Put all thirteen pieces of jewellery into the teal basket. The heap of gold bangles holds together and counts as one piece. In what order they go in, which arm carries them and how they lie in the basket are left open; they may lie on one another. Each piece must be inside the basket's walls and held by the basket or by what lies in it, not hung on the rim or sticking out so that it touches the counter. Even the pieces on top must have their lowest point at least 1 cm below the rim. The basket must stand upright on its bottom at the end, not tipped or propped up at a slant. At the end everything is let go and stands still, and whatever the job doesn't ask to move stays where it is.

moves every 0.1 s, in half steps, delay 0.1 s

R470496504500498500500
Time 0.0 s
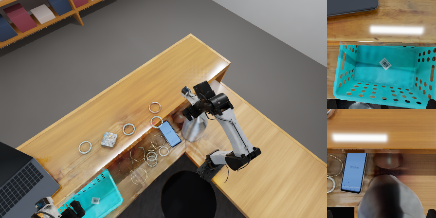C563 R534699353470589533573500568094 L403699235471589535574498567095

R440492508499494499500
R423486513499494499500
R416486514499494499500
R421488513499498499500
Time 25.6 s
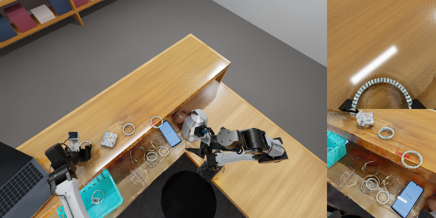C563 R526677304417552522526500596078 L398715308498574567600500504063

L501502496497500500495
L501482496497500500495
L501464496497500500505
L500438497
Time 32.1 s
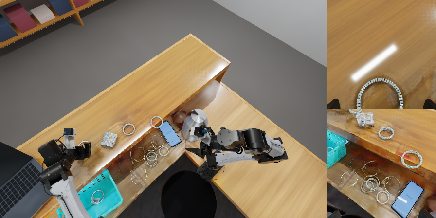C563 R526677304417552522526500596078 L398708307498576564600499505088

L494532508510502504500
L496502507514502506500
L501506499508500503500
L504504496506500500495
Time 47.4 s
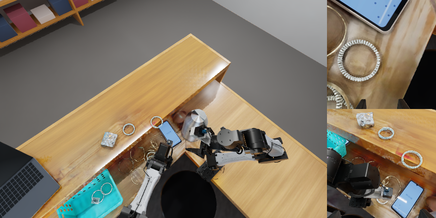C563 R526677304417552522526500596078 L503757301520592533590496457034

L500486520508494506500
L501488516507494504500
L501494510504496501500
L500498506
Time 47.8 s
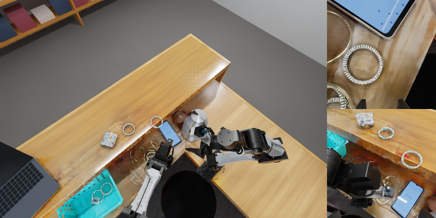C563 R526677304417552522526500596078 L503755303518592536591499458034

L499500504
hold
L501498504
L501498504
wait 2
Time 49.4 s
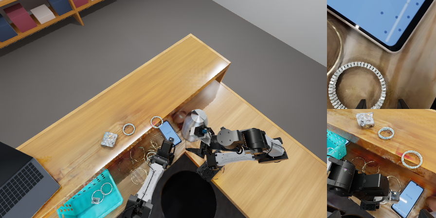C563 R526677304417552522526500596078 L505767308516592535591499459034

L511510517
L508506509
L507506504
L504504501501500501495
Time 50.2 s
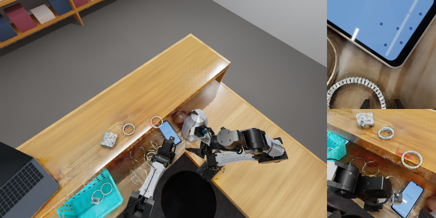C563 R526677304417552522526500596078 L506770311517591537591499459025

L501502499499500501490
L501502499499500501490
L500504494499500501492
L499502496499500501494
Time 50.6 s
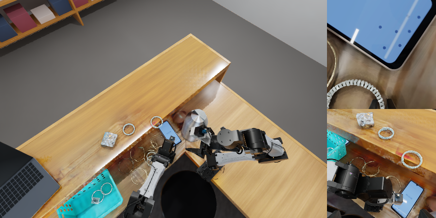C563 R526677304417552522526500596078 L507770312518591537591499459010

L497504494499500501495
L496504496499500501495
L496502496499500501495
L496502496499500501495
L499484496499500501505
L499464496
L497440497
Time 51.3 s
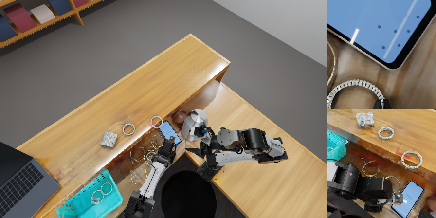C563 R526677304417552522526500596078 L507770311517591537591499459005

L500414500
L501420504
L500436503506500497500
L500450500506500497500
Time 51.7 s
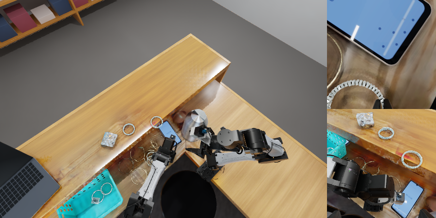C563 R526677304417552522526500596078 L507765311516593534591499459005

L501456501506500497500
L501454504509500497500
L503452509510500496500
L504454510510500496500
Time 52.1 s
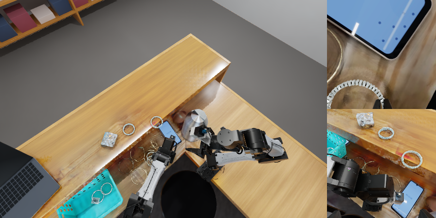C563 R526677304417552522526500596078 L506764310515593533591499459005

L503466509509500497500
L503484506
hold
L500508500
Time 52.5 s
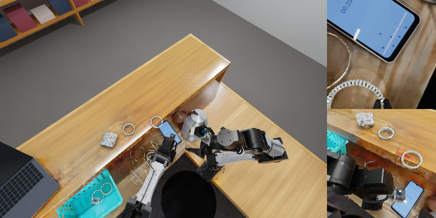C563 R526677304417552522526500596078 L507758311517591537591500459005

L500508500
L500508500
L500508500
L500508500
L500508500
L500508500
L500506500
L500506500
L487478484
L472450468503498500500
L451440453
L436430443506496500500
L426434447507496499500
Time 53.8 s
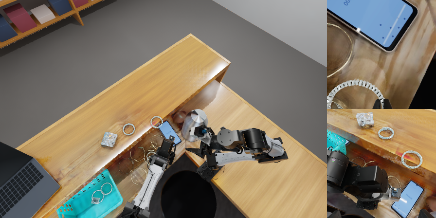C563 R526677304417552522526500596078 L504754307517591538592500460005

L441460462
L443476464
L441482460501500501500
L427480445
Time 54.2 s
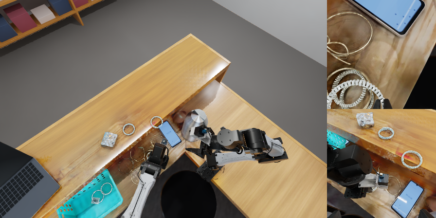C563 R526677304417552522526500596078 L495747301515590541593501463005

L444474462
L447466465507500499500
L445474455
L432480441501502499500
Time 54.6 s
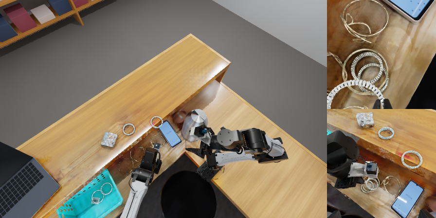C563 R526677304417552522526500596078 L485743295513589543594503465005

L448482458
L451480458503502497500
L450484451
L436486440500502497500
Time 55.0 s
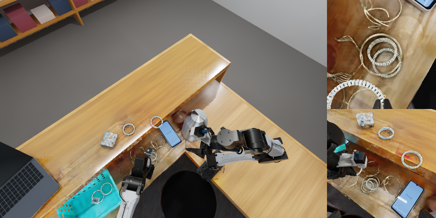C563 R526677304417552522526500596078 L476740289512588546594504467005

L450484454
L454484453
L453488448497506497500
L439492437497504497500
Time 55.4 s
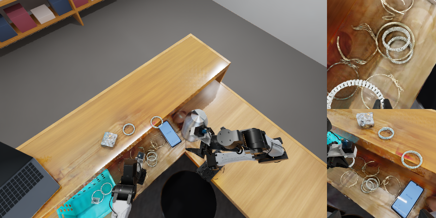C563 R526677304417552522526500596078 L466736283511587548595505469005

L457492447497506497500
L461490449499508496500
L458492446499508496500
L442494434497504494500
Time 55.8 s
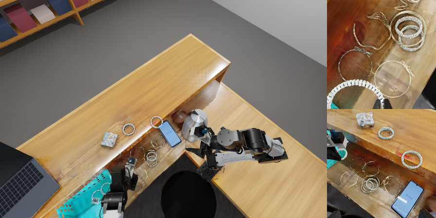C563 R526677304417552522526500596078 L457733277510586550596506471005

L461496446497506497500
L467498449499508496500
L464504446497510494500
L446504436499506493500
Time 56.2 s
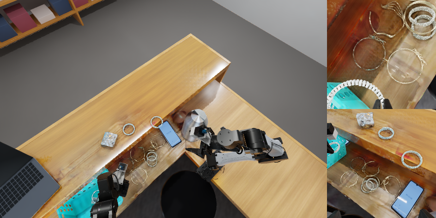C563 R526677304417552522526500596078 L447731270508586551596507473005

L465502450499508493500
L472508452500512492500
L471516450500512492500
L451520441502508490500
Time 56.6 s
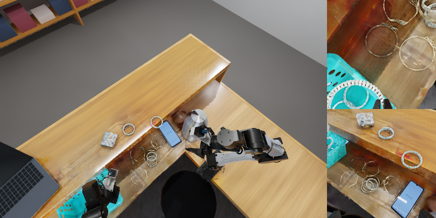C563 R526677304417552522526500596078 L437731263507585552597507476005

L472514454502510493500
L482528467504512493500
L486546474506514492500
L472560471507508490500
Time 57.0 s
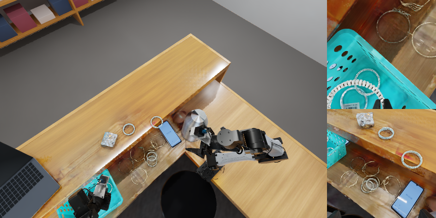C563 R526677304417552522526500596078 L428734257507586551597506477005

L475570494509508489500
L488576517510508490500
L500578531511508492500
L501568533513506493500
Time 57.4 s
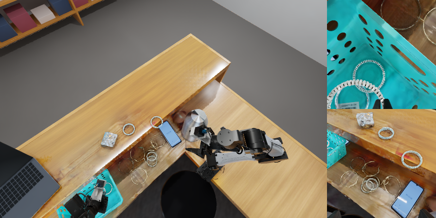C563 R526677304417552522526500596078 L423747254510586551597502478005

L500552534513504493500
L502540534513502493500
L507528527511502492500
L510524521510500490500
